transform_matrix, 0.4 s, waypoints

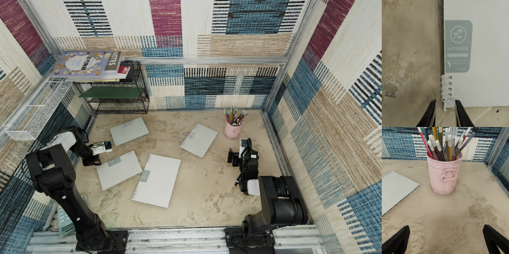R 374 -321 100, 93 -6 -35, -4 -100 5, 95. L 355 418 45, 6 -19 -98, -88 -47 4, 25. Camera -116 -61 905, 63 -1 -78, -2 -100 0
right matrix: 0.352 -0.044 0.935 0.374 0.030 -0.998 -0.059 -0.321 0.935 0.049 -0.350 0.100; gripper: 0.095
left matrix: 0.465 -0.883 0.059 0.355 -0.864 -0.468 -0.186 0.418 0.192 0.035 -0.981 0.045; gripper: 0.025

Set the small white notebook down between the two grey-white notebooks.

left matrix: 0.480 -0.875 0.062 0.354 -0.857 -0.483 -0.176 0.419 0.184 0.031 -0.982 0.015; gripper: 0.023
